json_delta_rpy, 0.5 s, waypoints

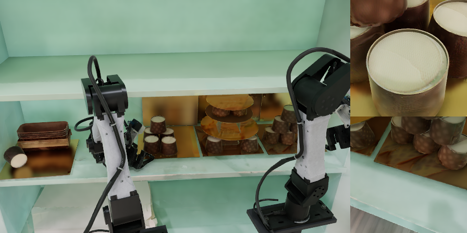R 142 -411 141, 77 14 -62, 17 -98 -1, 91. L 396 132 12, 42 -79 -44, -88 -47 0, 92. Camera -571 253 680, 85 -21 -48, -24 -97 0

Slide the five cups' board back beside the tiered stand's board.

{"right": {"position": {"x": 0.1, "y": 0.2, "z": -0.1}, "rotation": {"roll": 0.1, "pitch": 0.0, "yaw": 0.0}, "grip": 1.00}, "left": {"position": {"x": -9.3, "y": 11.6, "z": 2.0}, "rotation": {"roll": 1.6, "pitch": 0.7, "yaw": 1.6}}}
